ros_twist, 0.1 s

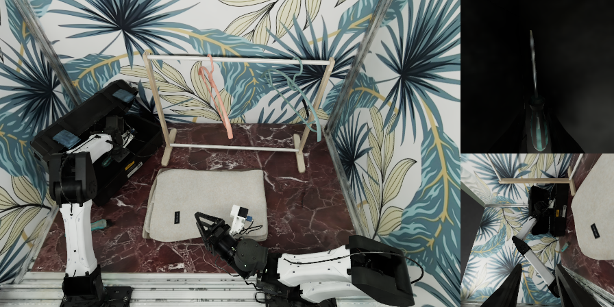R 160 -11 212, 69 73 2, 2 1 -100, 48. L 554 405 29, 40 41 -82, -40 -73 -55, 31. Camera -144 -86 884, 63 -1 -77, 0 -100 1

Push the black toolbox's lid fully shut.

right_twist: {linear: {x: 0.000, y: 0.000, z: 0.000}, angular: {x: 0.00, y: 0.00, z: 0.00}}
right_gripper: {position: 0.048}
left_twist: {linear: {x: -0.051, y: -0.047, z: 0.096}, angular: {x: 0.00, y: 0.00, z: 0.00}}
left_gripper: {position: 0.036}
